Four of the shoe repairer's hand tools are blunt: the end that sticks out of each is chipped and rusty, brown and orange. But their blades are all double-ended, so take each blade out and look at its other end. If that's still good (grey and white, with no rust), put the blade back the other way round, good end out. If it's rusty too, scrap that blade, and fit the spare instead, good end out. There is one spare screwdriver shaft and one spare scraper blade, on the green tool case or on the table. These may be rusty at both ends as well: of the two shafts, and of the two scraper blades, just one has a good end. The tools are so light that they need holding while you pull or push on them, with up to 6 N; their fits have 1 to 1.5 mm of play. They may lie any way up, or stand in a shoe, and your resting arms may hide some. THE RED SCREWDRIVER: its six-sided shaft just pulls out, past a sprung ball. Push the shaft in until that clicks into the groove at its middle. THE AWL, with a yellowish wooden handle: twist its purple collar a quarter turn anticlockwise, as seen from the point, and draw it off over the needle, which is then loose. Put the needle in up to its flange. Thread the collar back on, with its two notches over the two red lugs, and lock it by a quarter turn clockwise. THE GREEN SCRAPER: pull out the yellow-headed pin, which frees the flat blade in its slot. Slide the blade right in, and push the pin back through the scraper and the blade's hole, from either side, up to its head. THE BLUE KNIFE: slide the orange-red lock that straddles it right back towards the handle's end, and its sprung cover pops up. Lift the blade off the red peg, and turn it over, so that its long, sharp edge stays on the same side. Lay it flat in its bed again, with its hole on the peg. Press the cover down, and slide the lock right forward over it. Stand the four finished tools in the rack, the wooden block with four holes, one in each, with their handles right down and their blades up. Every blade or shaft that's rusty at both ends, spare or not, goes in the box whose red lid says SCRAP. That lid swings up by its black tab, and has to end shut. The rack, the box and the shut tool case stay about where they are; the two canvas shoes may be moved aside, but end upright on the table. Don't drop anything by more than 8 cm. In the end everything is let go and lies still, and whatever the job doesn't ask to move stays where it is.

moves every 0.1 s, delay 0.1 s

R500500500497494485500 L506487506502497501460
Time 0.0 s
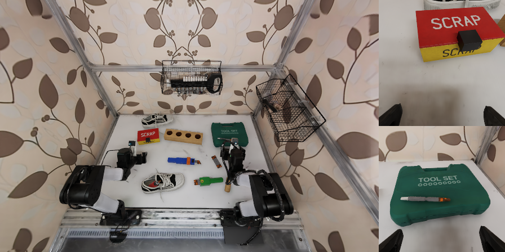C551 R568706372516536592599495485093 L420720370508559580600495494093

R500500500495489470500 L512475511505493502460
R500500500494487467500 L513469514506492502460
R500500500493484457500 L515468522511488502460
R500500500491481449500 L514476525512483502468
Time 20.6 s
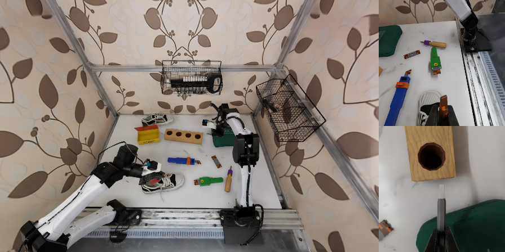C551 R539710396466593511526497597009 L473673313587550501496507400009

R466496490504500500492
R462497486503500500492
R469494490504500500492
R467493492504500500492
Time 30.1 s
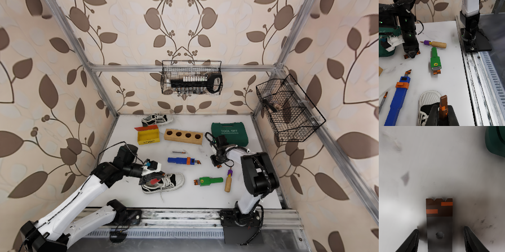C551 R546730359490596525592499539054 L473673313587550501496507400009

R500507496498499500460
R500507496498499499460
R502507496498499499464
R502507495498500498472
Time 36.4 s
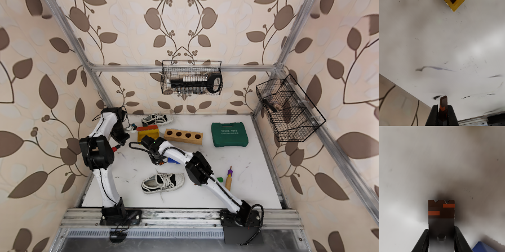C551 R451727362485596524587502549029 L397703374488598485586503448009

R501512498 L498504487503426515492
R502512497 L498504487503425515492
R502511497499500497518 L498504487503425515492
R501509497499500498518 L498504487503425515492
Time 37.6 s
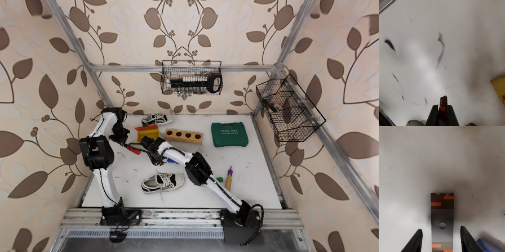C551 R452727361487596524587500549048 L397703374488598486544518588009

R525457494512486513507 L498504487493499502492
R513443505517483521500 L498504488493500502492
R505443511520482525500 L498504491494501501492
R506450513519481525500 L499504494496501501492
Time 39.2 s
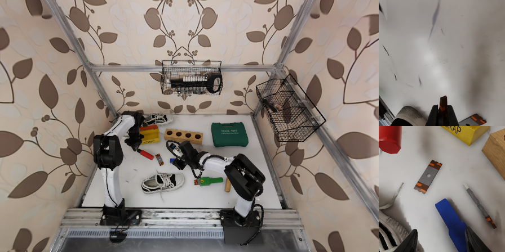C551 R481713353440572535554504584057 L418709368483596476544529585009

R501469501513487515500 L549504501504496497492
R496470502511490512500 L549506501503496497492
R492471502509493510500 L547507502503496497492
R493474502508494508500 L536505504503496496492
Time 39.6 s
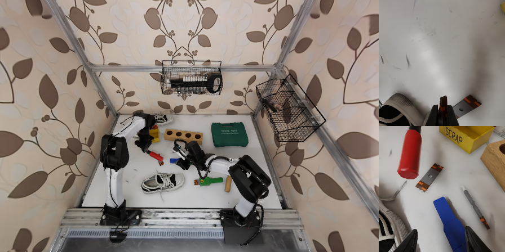C551 R484711353432564535547503588057 L433711366482596477544529585009

R496476501506495507500 L531502505503496496492
R497478501506496506500 L528501505503496496492
R497481501505497505500 L527501505503497496492
R498488501503498504500 L525501503502497496492
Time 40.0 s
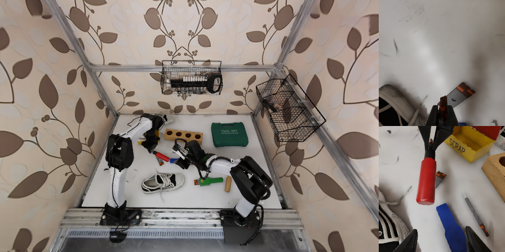C551 R482708353428561534544501590057 L440713366483596478543528586009

R500497501 L523500502502498496492
R502502501 L520499504502498496492
R502503500 L518499503501498497492
R501502500 L517500503501498497492
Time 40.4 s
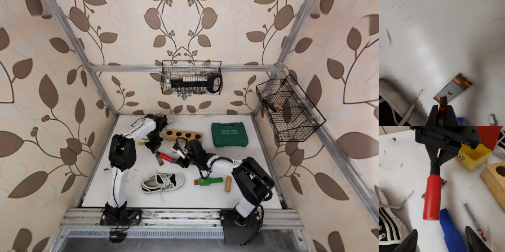C551 R482704353425557535542500591057 L446714366483596479542527587009

L517500501501499497492
L516499500500499497492
L513498501500499497492
L511498502500499496492
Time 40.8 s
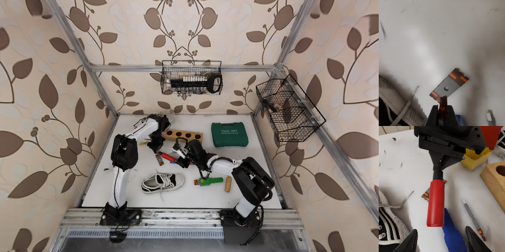C551 R482704353425557535542500591057 L449714366483596479542526587009

L508498500500499497492
L507497500500499497492
L507497500500499497492
L507497500500499497492
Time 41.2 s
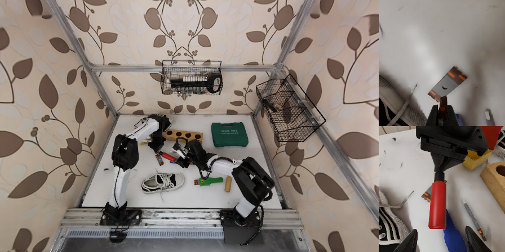C551 R482704353425557535542500591057 L449715367483596479542526587009

L506497500
L505498500
L503499500
hold
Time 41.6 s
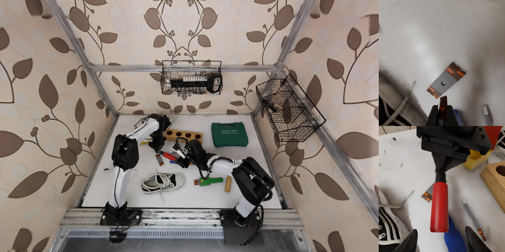C551 R482704353425557535542500591057 L451714367485597479542525587009

hold
hold
hold
R492512503501501499500
R483523506501502500500
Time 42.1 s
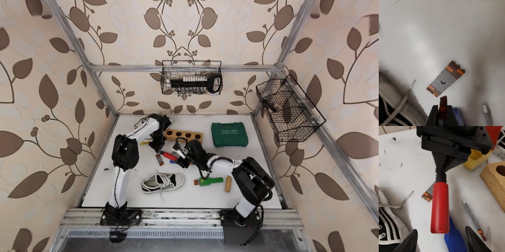C551 R482705353425557535542500591057 L451714367486597479542525587009

R477527511
R472523512
R477505511503501503500
R481489512505501505500
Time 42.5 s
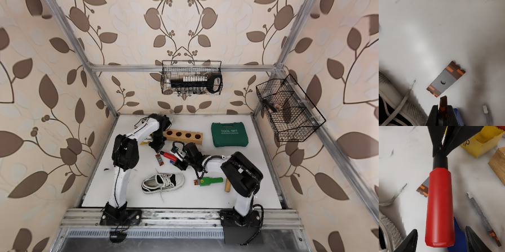C551 R479716354429562534544501590057 L451714367486597479542525587009

R487485509505501505500
R489488506504500504500
R490491504503500503500
R490491504503500503500
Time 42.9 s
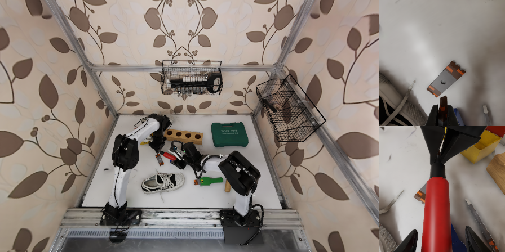C551 R477715356428559536544500590057 L451714367486597479542525587009

R491493503502500502460
R495497502501500501460
R498501500500500500461
R500502500500500500472
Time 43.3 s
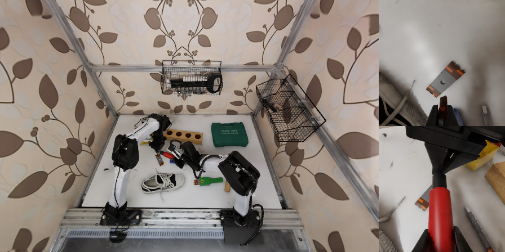C551 R475713357426557537544499590029 L451714367486597479541525588009

R500502500500500500472
R501502500500500500472
L497499501502501503492
L494497502503502507492
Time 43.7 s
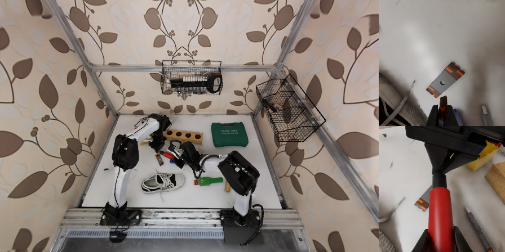C551 R474713357426556537544499590029 L451714367485597479541525588009

L491497504504502509492
L488496505505502510492
L485496506504501510492
L482496508504501510492
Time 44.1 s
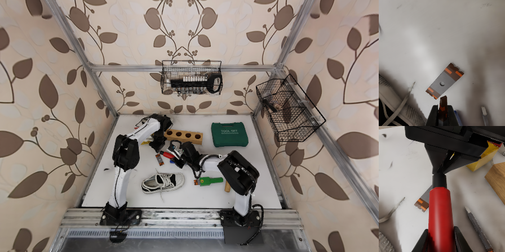C551 R474713357426556537544499590029 L451714367482597482542525587009

L477497509504501509492
R502502499 L474499510503501507492
R502502499 L467501514502501505492
R502502499 L461501516501500503492
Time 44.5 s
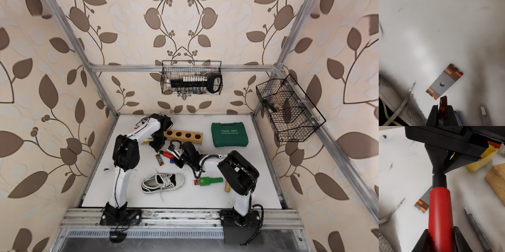C551 R474713357426556538544499590029 L451713368481597482542524588009

R502502499 L459502517500500502492
R502502499 L470502513
R501501499 L479502510501503502492
L484502508501503501492
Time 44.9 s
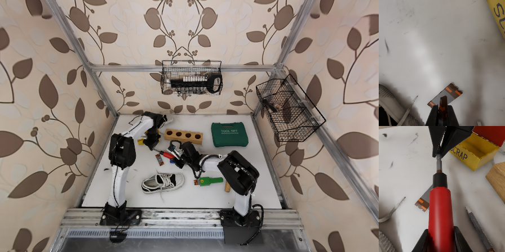C551 R474713357426557537544499590029 L440713371482596481540525588009

L486502508
L487502508500501500492
L486502508
L487502507500501500492
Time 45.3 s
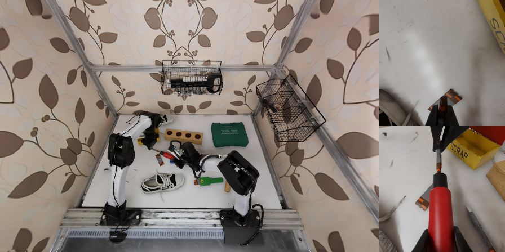C551 R474714357426557537544499590029 L438713373483597481541525588009

R500498501 L488503505499501499492
R500498501 L492502504
R499498500 L494502503
R499498500 L497502502
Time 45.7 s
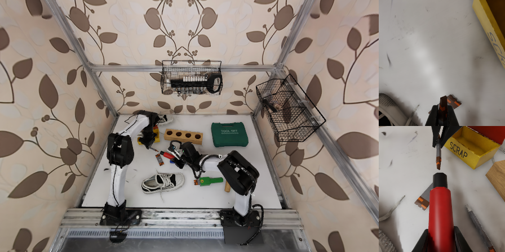C551 R475714357427557537544499590029 L435713374483597480541525588009

R499498500 L498502501
R500498501 L498502501
R499498501 L498502502
R499498500 L498502502
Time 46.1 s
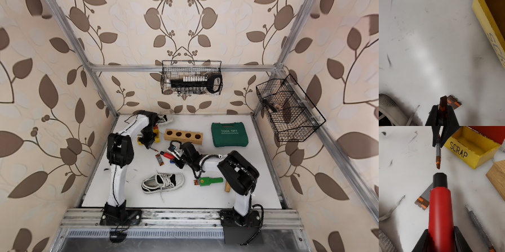C551 R475714357427557537544499590029 L434713374483597480542525587009

R499498500 L499502501
R499498500 L499501501
R500498501
R499498500
R499498500
R499498500
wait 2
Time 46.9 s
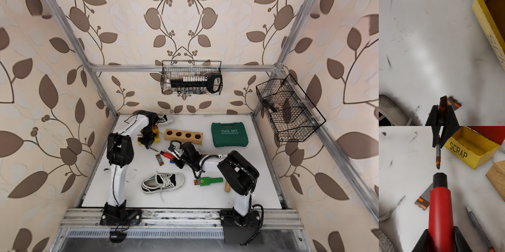C551 R474714357427557537544499590029 L434714375483597480542525587009

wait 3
L495499510504493500492
L491498521509486499492
L487497531512480498492
L487496538515477497492
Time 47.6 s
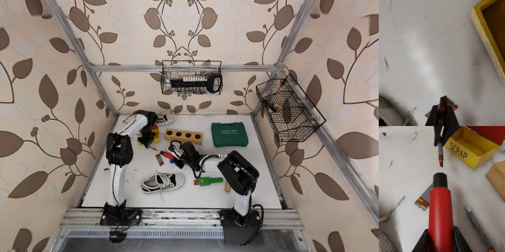C551 R474714357427557537544499590029 L433714376484597481539523589009

L488496539516476497492
L490497538516475497492
L492497537515476497492
L493497535514479497492
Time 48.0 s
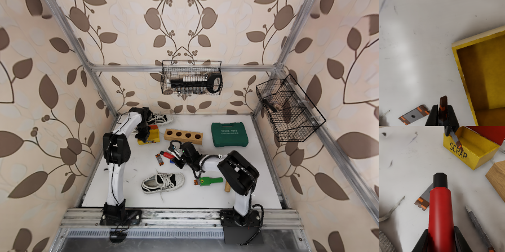C551 R474714357427557537544499590029 L427713387490599494515508599009

L495497530512482498492
L498498521508487498492
L499498519507489498492
L499498517507490498492
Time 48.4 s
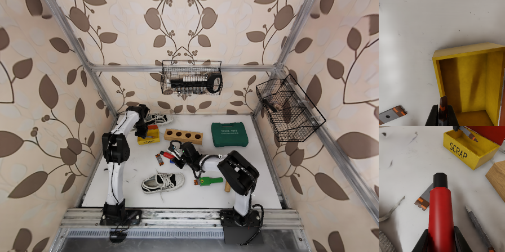C551 R474714357427557537544499590029 L424712394491600501500499600009

L498498517507491499492
L498498516507491499492
L498497517507492499492
L498498517507492499492
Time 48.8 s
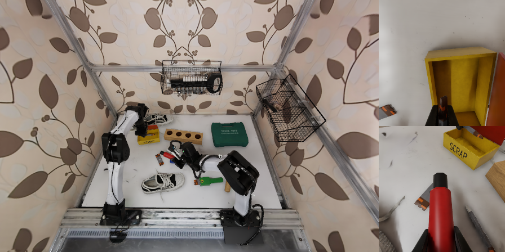C551 R474714357427557537544499590029 L423712397492600505491494599009

L497497517507492499492
L498498514505494499492
L499498512504496499492
L500499510504497499492
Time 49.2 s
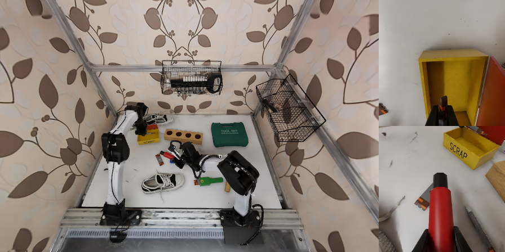C551 R474714357427557537544499590029 L423712400492599508486491599009

L500500507503498500492
L500500507503498500492
L500500506
L500500505
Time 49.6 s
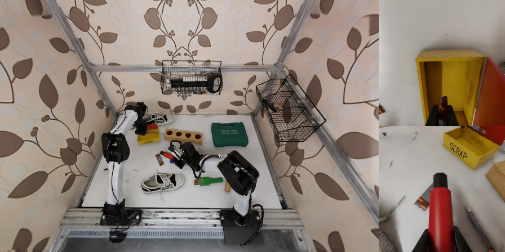C551 R474714357426557537544499590029 L422711400493599509485490598009

L500500504
L500500503
hold
hold
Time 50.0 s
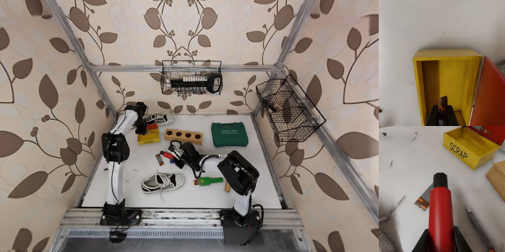C551 R474713357426557537544499590029 L422711401493599510483489598009

hold
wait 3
L500489505504500501492
L500480511508500501492
L500473517512500502492
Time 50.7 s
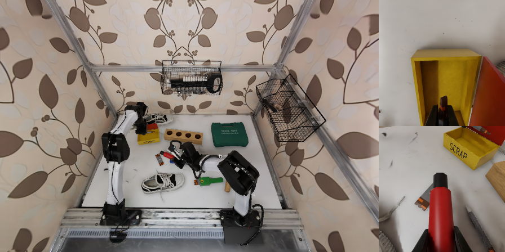C551 R474713357426557537544499590029 L422711402492599511483488598009

L500467521515500502492
L499464526517500503492
L499461529519500503492
L498462534521500503492
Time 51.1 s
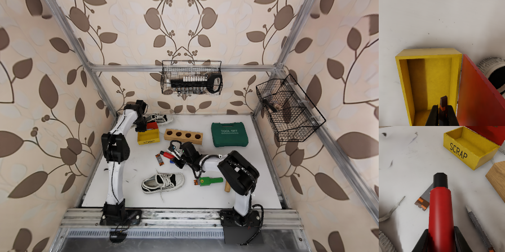C551 R474713357426557537544499590029 L421708407490597520483479596009

L499467536521501503492
L500471527517501502492
L501474519513501501492
L501477512510501501492
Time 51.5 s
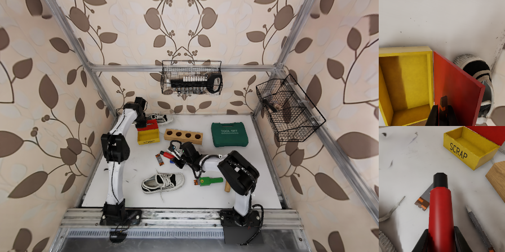C551 R474713357426557537544499590029 L421704415487594532483466593009

L502479508508501501492
L502489495501501499492
L502498483494501498492
L502499483494501498492
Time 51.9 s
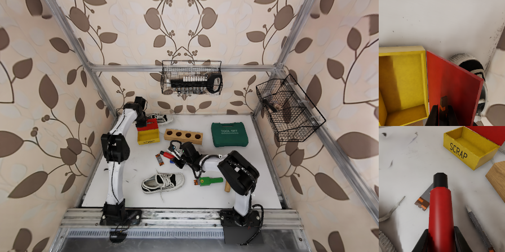C551 R474713357426557537544499590029 L420704416487593534483464592009

L503505476490501497492
L504509473488501496492
L504512471487501496492
L504509476489501496492
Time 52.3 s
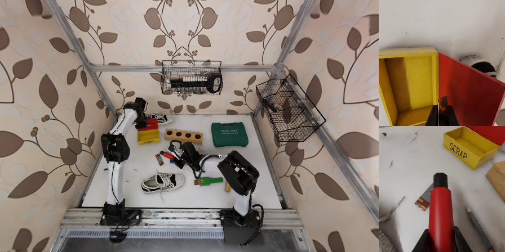C551 R474713357426557537544499590029 L421706412488595528483471594009

L504509478490501497492
L503508480491501497492
L503509480491501497492
L503510480491501497492
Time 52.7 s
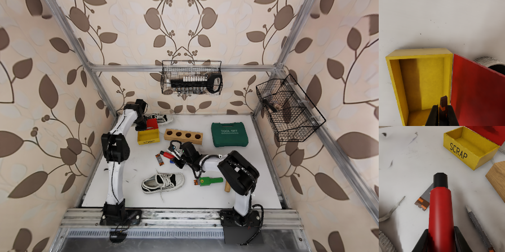C551 R474713357426557537544499590029 L421708408489597522483477596009

L503509482491500497492
L502509482491500497492
L502509482491500497492
L502510484492500497492
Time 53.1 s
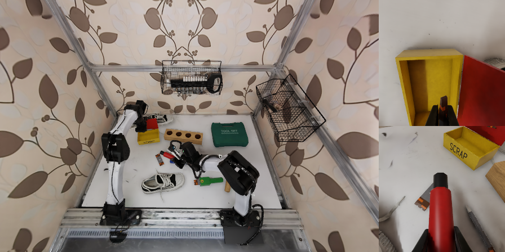C551 R474713357426557537544499590029 L421709406490598518483481597009

L501509486493500497492
L501509488494500497492
L501508488494500498492
L501508489494500498492
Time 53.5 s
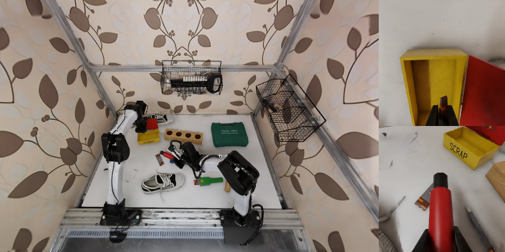C551 R474713357426557537544499590029 L422710404491598516483483597009

L501507489494501498492
L501507489495501498492
L501506491495500498492
L501505493496500499492
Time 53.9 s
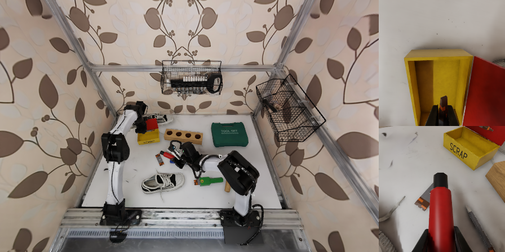C551 R474713357426557537544499590029 L422711403492599513483486598009

L500501498
hold
hold
L500500502
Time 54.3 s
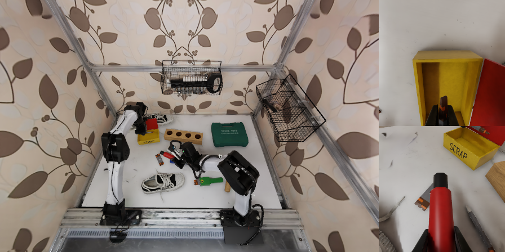C551 R474713357426557537544499590029 L422712401493599510483489598009

L500499502
hold
hold
hold
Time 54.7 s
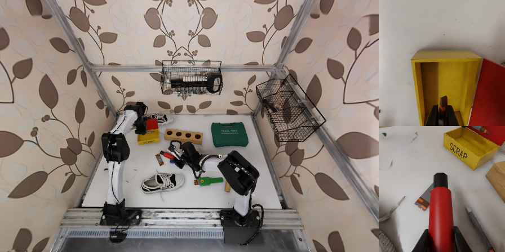C551 R474713357426557537544499590029 L422712402493599510483489598009

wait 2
R510490494 L500509499
R519481488 L500517499
R521479486 L500520498
R525480484 L500521500
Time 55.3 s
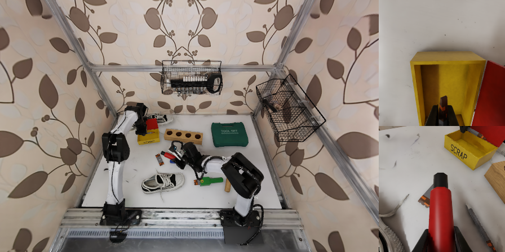C551 R477709354426556537544499590029 L422715401493599509483490598009

R530488482 L500520503503501500492
R529499480496499496490 L500517504503501500492
R532503479496499496490 L500518504503501500492
R533506477497499496490 L500518506504500500492
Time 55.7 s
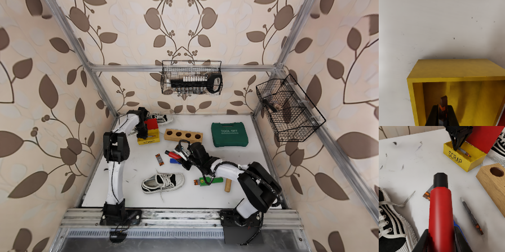C551 R485701350425553539545498589029 L422722400493599507483491598009

R531510478497499496490 L500518504
R519510485497499497490 L500513503
R507508494497498497490 L500506503
R502510497497499497490 L500504502
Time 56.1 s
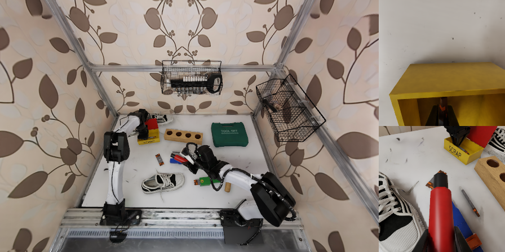C551 R493701345425554539545498589029 L422726401493599509483490598009

R502510498497499497490 L499505499
R501508499498499498490 L499504498
R501508499 L499504498
R501508499 L499503498500500500514
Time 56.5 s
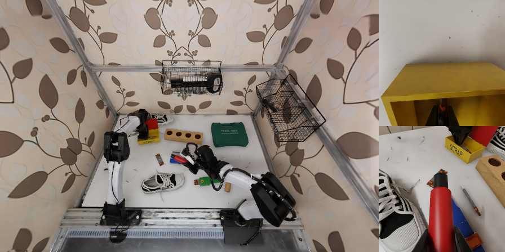C551 R494701344425555538544498590029 L422727401493599510483489598009

R501507499 L500501500500500500510
R501506500 L500500500500500500508
R500503500 L500498501
L500498501
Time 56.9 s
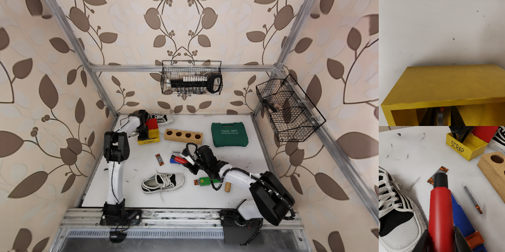C551 R494703344426557536544499590029 L422728401493599510483489598018

L500498501
L500498501
L500483500
L500468500
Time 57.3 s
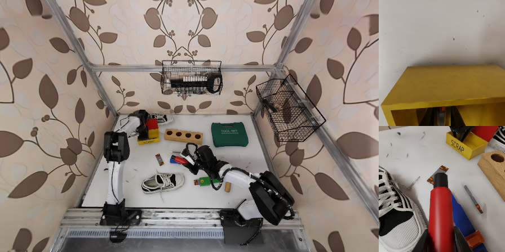C551 R494703344426557536544499590029 L422727401493599510483489598018

L500464500
L500457498
L499454494
L499458492
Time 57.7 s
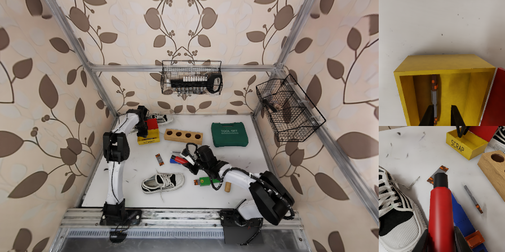C551 R494703344426557536544499590029 L422720403493599512483487598018

L499472492
L499489489496500501500
L511495484497505495510
L524495483499509488510
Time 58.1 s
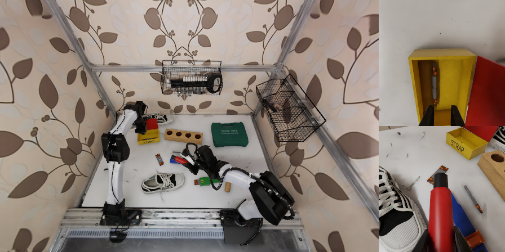C551 R494703344426557536544499590029 L422710402493599511483488598020

L535493480500513483506
L542483483504514479500
L546477487507515477500
L550477487508516476500
